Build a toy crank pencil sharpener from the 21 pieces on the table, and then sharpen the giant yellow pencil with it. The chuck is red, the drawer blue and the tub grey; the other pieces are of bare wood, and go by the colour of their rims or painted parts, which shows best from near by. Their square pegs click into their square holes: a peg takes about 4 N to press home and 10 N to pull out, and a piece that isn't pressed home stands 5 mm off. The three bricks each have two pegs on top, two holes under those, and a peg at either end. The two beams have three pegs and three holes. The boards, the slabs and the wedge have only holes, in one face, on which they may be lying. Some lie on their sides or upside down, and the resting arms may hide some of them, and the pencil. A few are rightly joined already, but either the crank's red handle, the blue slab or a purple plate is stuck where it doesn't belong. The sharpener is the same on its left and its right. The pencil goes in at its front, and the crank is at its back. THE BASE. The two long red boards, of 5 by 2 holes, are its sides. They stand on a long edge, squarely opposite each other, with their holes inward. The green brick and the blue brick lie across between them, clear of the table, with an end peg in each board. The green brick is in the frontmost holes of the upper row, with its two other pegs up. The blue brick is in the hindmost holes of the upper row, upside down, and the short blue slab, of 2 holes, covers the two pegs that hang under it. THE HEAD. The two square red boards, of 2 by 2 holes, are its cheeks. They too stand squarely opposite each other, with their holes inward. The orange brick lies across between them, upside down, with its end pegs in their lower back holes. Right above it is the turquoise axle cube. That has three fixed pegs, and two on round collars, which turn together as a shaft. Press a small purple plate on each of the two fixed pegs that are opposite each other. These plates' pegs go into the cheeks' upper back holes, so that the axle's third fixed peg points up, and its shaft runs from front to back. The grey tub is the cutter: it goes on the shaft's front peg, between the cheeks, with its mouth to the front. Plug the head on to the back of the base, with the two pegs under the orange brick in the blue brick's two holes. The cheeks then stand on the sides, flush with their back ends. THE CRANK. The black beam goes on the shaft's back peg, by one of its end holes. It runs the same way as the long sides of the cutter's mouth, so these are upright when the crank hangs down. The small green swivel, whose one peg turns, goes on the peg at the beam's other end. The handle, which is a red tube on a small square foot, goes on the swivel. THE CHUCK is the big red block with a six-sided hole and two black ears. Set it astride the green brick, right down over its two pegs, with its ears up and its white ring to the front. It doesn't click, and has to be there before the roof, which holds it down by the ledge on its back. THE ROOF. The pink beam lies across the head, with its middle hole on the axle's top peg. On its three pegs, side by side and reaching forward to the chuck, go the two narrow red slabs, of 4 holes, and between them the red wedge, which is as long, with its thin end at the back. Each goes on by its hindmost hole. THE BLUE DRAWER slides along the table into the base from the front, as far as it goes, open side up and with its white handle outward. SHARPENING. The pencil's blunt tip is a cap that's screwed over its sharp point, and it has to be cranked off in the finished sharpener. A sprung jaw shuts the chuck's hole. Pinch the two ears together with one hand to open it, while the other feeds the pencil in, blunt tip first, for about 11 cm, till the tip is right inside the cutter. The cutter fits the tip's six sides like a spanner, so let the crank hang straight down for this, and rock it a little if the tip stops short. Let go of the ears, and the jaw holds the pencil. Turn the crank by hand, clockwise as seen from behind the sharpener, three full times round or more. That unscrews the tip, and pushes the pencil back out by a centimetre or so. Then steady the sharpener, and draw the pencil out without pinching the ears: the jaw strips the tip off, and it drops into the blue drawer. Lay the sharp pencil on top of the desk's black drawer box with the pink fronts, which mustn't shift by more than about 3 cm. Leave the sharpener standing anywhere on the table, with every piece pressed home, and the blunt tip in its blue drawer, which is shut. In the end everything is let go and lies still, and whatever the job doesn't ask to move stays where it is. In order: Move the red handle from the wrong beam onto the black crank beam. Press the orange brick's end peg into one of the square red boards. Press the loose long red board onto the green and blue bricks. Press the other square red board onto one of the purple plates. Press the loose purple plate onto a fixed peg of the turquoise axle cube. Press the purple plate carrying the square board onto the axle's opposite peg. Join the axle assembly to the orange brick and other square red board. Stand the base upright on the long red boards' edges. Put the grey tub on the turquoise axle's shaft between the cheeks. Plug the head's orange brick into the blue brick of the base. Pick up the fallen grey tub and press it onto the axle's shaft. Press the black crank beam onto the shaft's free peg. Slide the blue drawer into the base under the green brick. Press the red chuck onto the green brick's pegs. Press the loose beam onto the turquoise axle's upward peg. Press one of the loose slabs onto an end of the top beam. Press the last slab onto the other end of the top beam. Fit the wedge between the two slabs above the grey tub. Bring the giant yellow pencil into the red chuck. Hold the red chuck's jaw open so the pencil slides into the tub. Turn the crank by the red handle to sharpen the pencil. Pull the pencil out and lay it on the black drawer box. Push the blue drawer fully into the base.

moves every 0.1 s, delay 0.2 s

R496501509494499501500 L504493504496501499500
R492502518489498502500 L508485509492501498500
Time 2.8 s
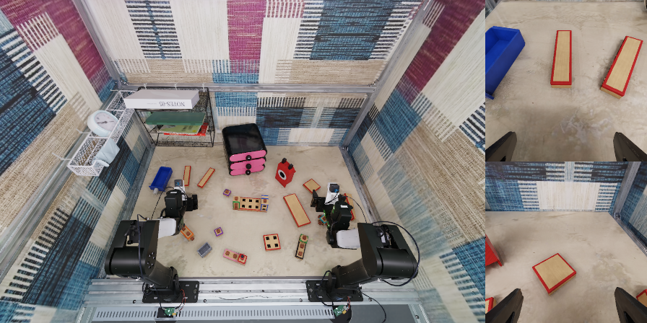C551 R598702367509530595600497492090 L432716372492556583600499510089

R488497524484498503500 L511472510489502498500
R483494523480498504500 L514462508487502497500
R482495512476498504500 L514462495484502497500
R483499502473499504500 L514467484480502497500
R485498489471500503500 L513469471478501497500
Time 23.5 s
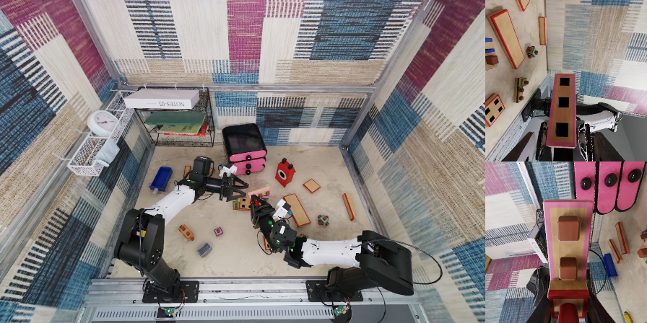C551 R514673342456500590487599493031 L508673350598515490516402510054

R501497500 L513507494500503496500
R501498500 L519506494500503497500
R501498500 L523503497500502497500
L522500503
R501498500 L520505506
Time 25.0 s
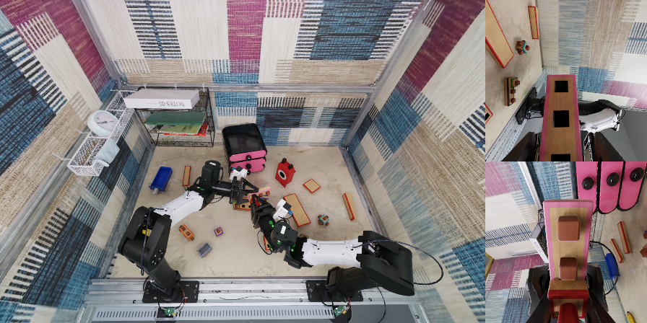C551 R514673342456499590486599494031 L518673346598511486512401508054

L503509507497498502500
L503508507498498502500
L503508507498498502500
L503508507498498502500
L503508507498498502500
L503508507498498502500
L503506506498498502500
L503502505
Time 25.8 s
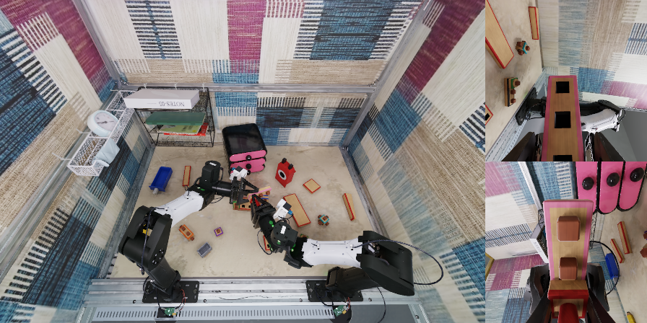C551 R514673342456499590486599494031 L518674346598511486513401509054

L502498503
L501497503
L501498503
L501497502
L501497502
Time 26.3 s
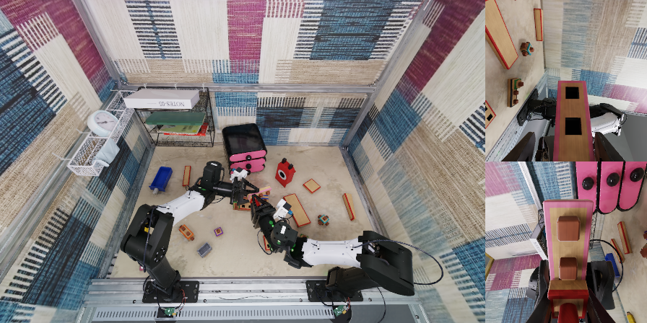C551 R514673342456499590486599494031 L518676347598513487514402511054

L501497502
L501497502
L501497502
L501498502
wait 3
L501499503501497502500
L502497506501494504500
L502497506501494504500
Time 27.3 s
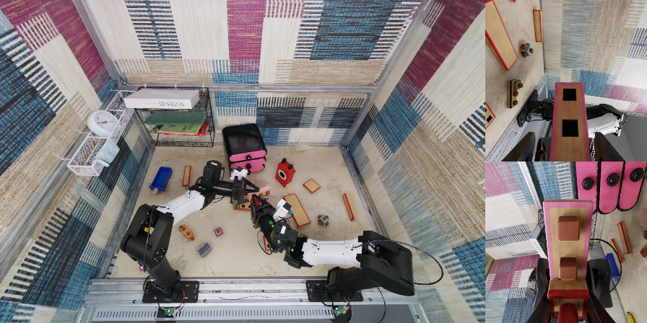C551 R514673342456499590486599494031 L518675348598513487514401510054

L501496503501496502500
L499495500
L499494499
L499493498
L498493498
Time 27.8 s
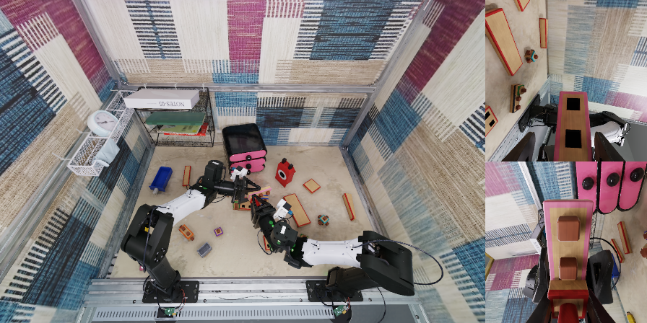C551 R514673342456499590486599494031 L519676350598516492517402511054

L498493498
L498493498
L498493498
L499493498
L499493498
L499494498
L499494498
L499494498
L499494498502500500460
L499494498502500500460
R500498500 L498496498501500500464
R500497501 L498498498500500500470
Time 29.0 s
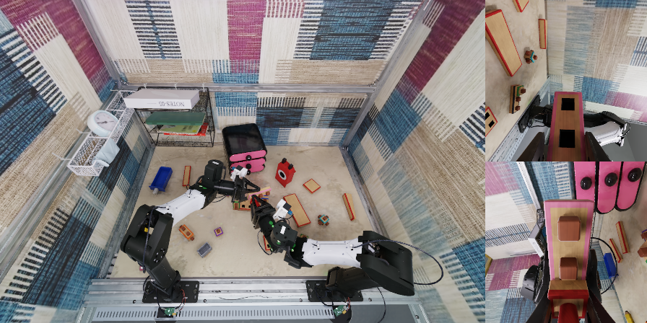C551 R514673341455500589486599493031 L519676350598516493517402510033

R500497501 L498498498500500500470
R500497501 L498498498500500500470
R500497501 L498498498
R500497501 L498498498
R500497501 L498498498
R500498501 L499498498
R500498501 L499499498
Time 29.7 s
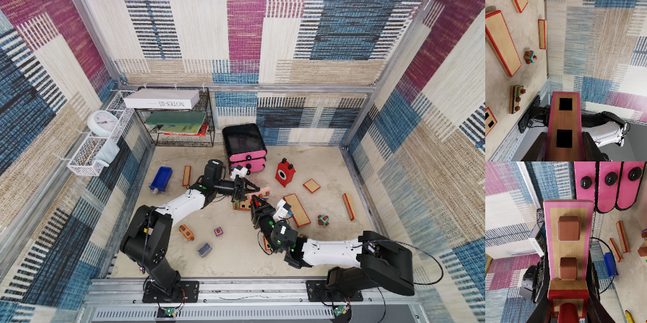C551 R514673341455500589486599493031 L519675350598517493517402510031

R500498501 L500499498
L500500498
L500500498
L500500498
L500500498
L500500498
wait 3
R499501497500500499490 L492501512501494501490
R497504492500498499490 L485502526503488502490
R496507488499496498490 L480502538504482504490
R496510485499495498490 L474503550506477505490
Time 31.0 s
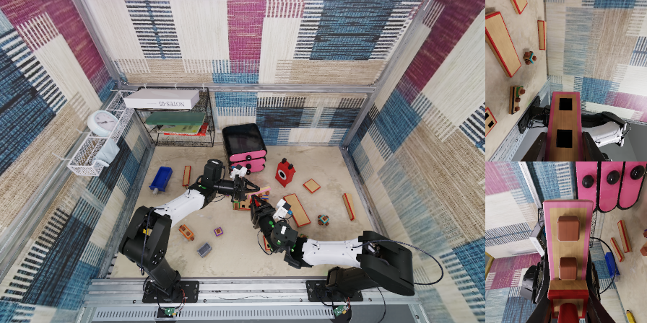C551 R513672341455499589486599494031 L519674350598517494517402509031

R495512481499493497490 L467504563507471506490
R494514478498492497490 L461504577510465507490
R494514478495491495490 L464500574513467508490
R497510486493492495490 L485494544513483506490
R498513491498492497490 L503499520505496502490
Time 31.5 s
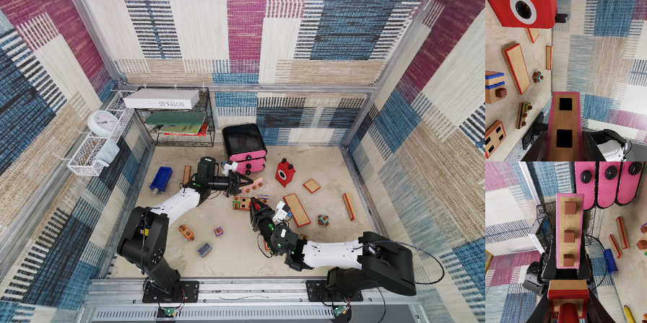C551 R512673338453499588486599493031 L511676362597521514520403510031

R496517493504491499490 L506509512496500498490
R493519494503497498490 L499513509495495499490
R493518494500504496490 L493510506498489499490
R495507494498501497490 L511502479499505497490
R497503495498496498490 L530494454498522495490
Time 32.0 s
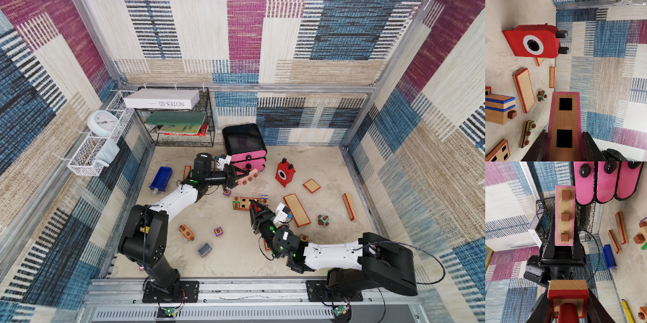C551 R512675337451499587486599494031 L508676369594523524521403510031

R499507497498494497490 L531488461500523494490
R498510495498493496490 L520491474500517496490
R497514495497494495490 L506493492502507497490
R496516494497494495490 L501495501502503498490
R496515494497495495490 L500496503502502498490
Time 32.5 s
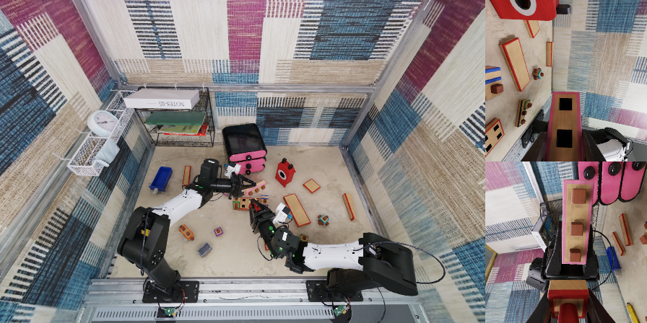C551 R512672336453497588484599495031 L516676356598521506520403511031

R496514495497495496490 L500496503503501499490
R497514495497495496490 L500496504
R497513495498495497490 L500496504
R497513494498495497490 L500496505
R497512495498495497490 L500496505
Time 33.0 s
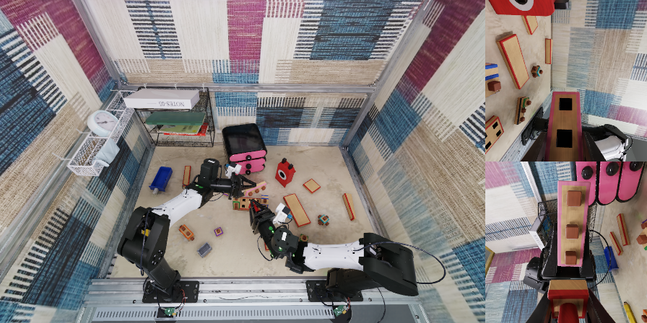C551 R512673336452499588486599494031 L516676356598520505520403510031

R497512495498495497490 L500496505
R497512495498495497490 L500496505
R497512495498495497490 L500496505
R497512495498495497490 L500496505
R498512495498495497490 L500498504
R499511496498497497490 L500500502
R499506498
R499503499 L501501501
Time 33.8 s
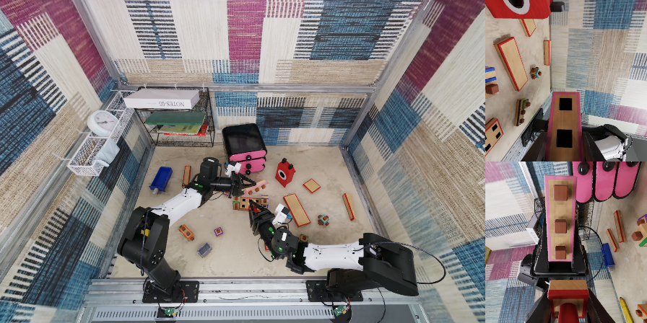C551 R512675335449500586488599492031 L516675356598520505519402508031

R500503499 L501501501
R500502499 L501501501
L501501501
L501501501
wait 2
L501502501
L500502501
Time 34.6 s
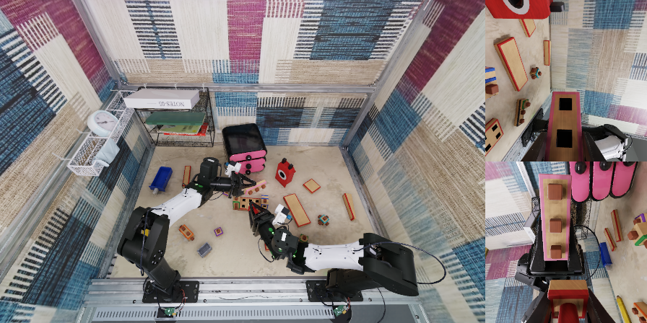C551 R512675335449501586489599492031 L516675356598520505519402508031

L500502501
L500503501
L500503501
L489508499501497503490
L478513497503493506490
L461527488506489515490
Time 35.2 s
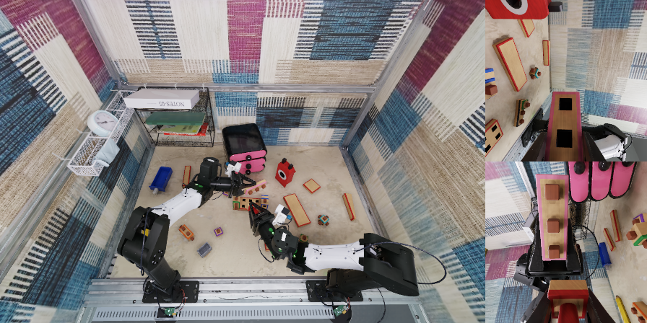C551 R512676335449502586489599491031 L516674357598519505519402507031

L450538478509486523490
R502501511499501496490 L457546466512491534490
R504503522497503491490 L468555458513497542490
R510503537495505485490 L474561450512507548490
R512501546493506481490 L474567442511513553490
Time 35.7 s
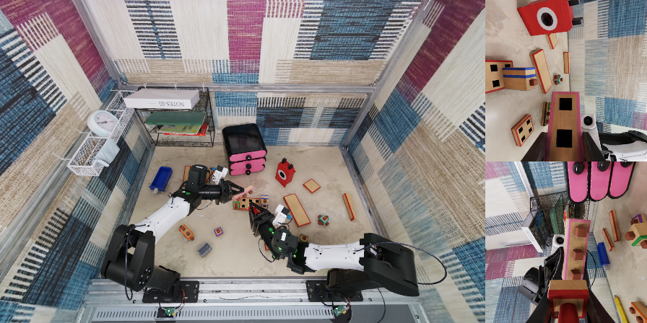C551 R512676335448503586490599491031 L503680353593532519532405499031

R518503546490505479490 L472567445517522551490
R523508541488505477490 L472563451524529548490
R522512529487503479490 L484557471531532533490
R520512520488501482490 L497550488536533520490
R514510512491500486490 L509536503538530506490
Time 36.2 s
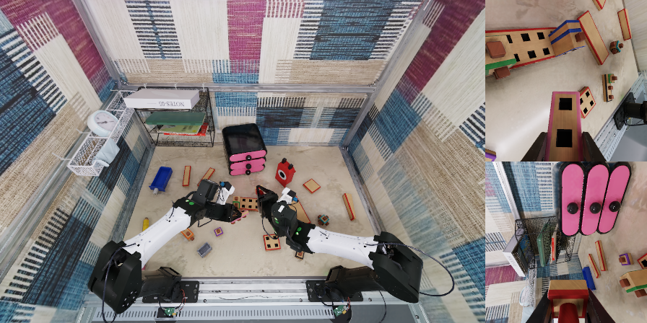C551 R520675353460519590506598482031 L498696337570569517570437467031

R511506508493500489490 L519523513539527496490
R505501505497499493490 L523512513539525491490
R502496504499499496490 L525505510539524487490
R500493503 L523501504537523487490
R499490504 L521500500535521487490
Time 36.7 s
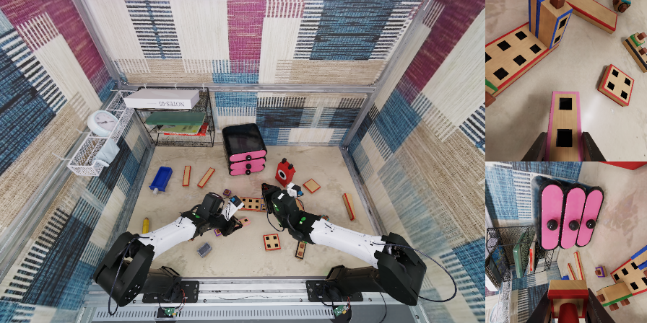C551 R527680358466537586521592468031 L501711336572566522552469421031

R499488504 L516502498526515490490
R499487505503501501490 L511506498519510493490
R499487505503501501490 L507507498511506495490
R499486505503501501490 L504509497507504497490
R499487505503501501490 L502507495503503498490
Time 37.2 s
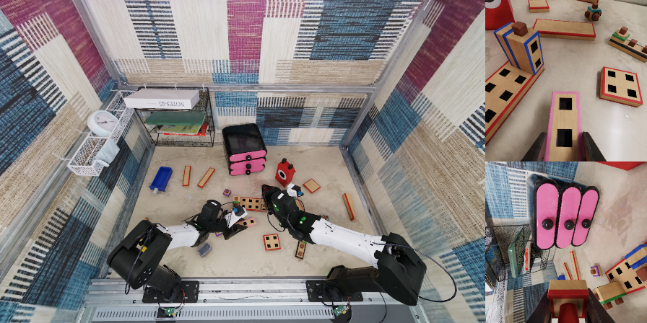C551 R527682357466540585523591467031 L507714336583549524533491406031

R499487505503501501490 L500505494
R499486505503501501490 L499504493
R499486505503501501490 L498506492
R499486505503501501490 L497507492
R499486505503501501490 L497508492
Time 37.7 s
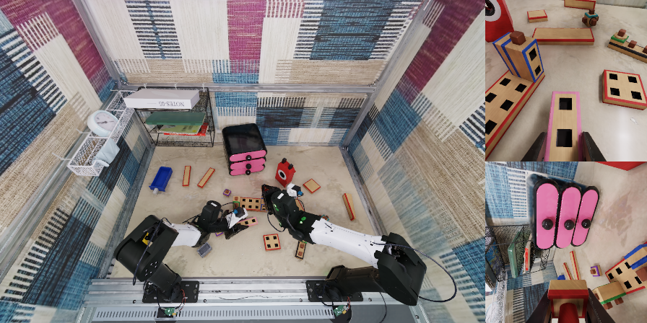C551 R527682357466540585523591467031 L508714337586545525530496405031

R499486505503501501490 L497508492
R500488505503501501490 L497508491
R501492504 L497508491
R501492504 L497508492
R501492503 L497508492
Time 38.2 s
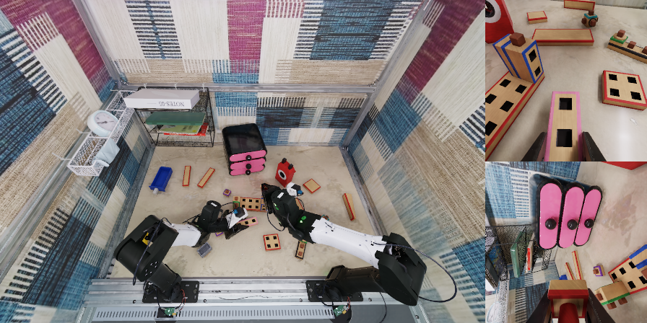C551 R527680358466539586522592467031 L508714337586545525530496405031

R500492503 L497508492
R500492503 L497508492
R500493503 L497508492
R500493503 L497508492
R500493503 L498507493
R500493503 L499505495
R500493503 L500502497
R500493503 L500502498
R501493503 L500502498
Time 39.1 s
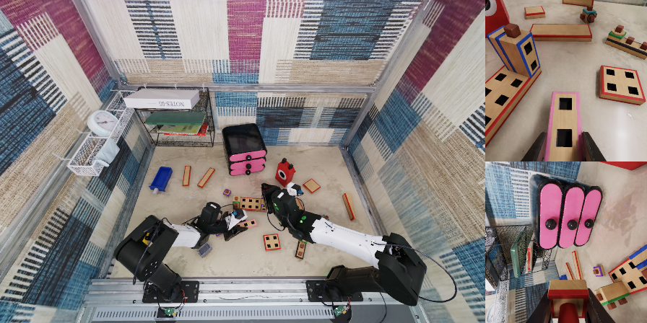C551 R527680358466539586522592467031 L507715336585546524530495405031

R501495503 L500501498
R501497502 L500502498
R501498502 L500501498
R501499502 L500501498
R501499501 L500501499
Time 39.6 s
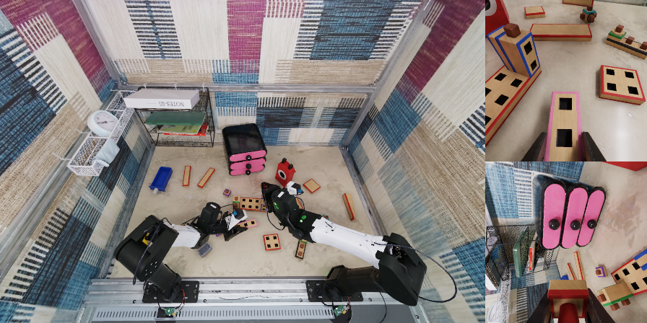C551 R527679358466538586522592469031 L507715336585546524530495405031

R501498501 L500501499
R501498502 L500501498
R501499501 L500502498
R501499501 L500501498
R501499501 L500501499
R501499501
R501499501
R501499501 L500504498
L500507498
L500509498
L500510498
L501508499
L501507500501500500490
L501504500
L501502500
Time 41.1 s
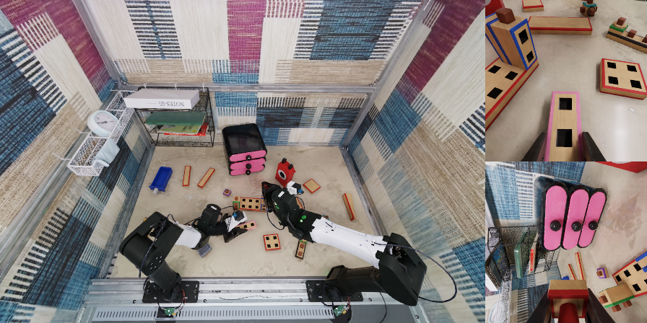C551 R527678358466537587522593469031 L507719335585547523530494405031

hold
hold
L501502499
L501502498
L500502499
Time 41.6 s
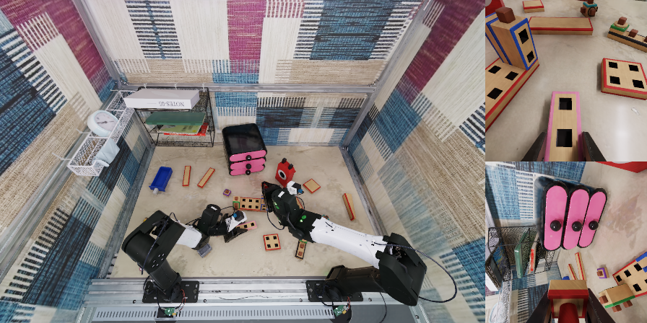C551 R527678358466537587522593469031 L507719335585546524530494405031

hold
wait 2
L499501500500499501523
L499501500500499501523
L499501500500499501521
hold
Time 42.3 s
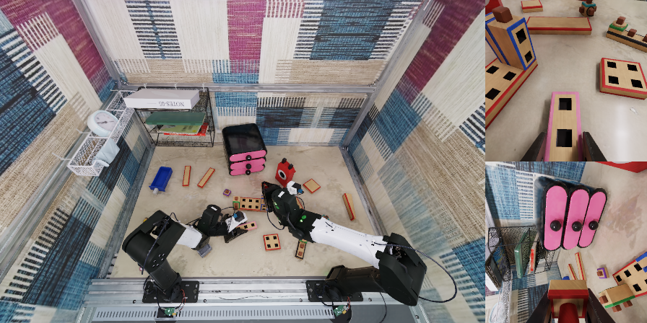C551 R527678358466537587522593469031 L507719335585546523529494405032

hold
hold
hold
hold
L492495499
L484490496
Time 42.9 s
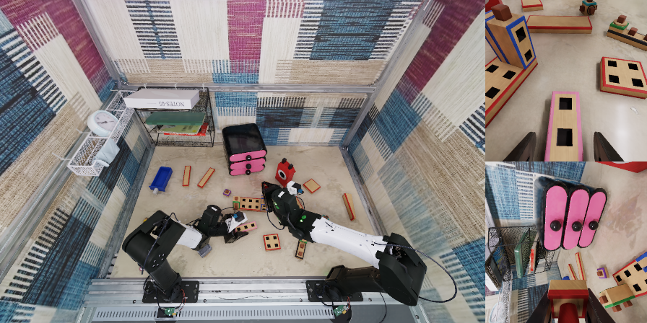C551 R527678358466537587522593469031 L507720335585547524530495405052

L472483497496497501500
L465478499492495501500
L465481505481489503500
L469486509471484505500
L466493514460475506500
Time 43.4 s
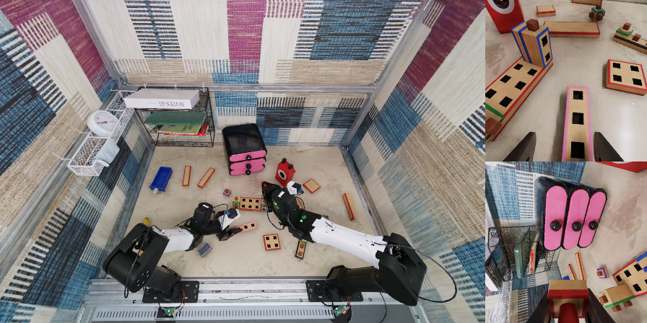C551 R527678358466537587522593469031 L499713337583547530537495407052

L458500516452466507500
L446508510446458509500
L440511504443453509500
L436511494442450509500
L434511486442448510500
